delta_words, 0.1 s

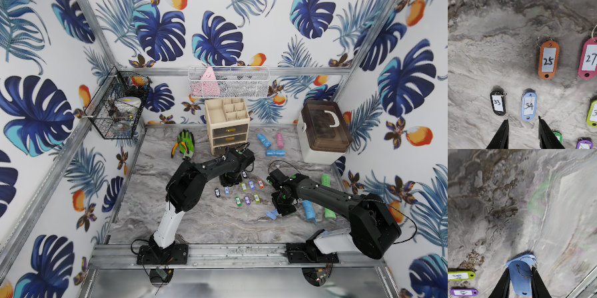R 254 839 306, 0 100 -1, 33 -1 -94, 23. L 17 830 432, -19 98 10, 96 16 24, 33. Camera 892, 0 79 62, 100 0 0

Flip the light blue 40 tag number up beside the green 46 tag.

R left 1 up 8 tipaway 0 close 10 L right 0 tipaway 0 close 1
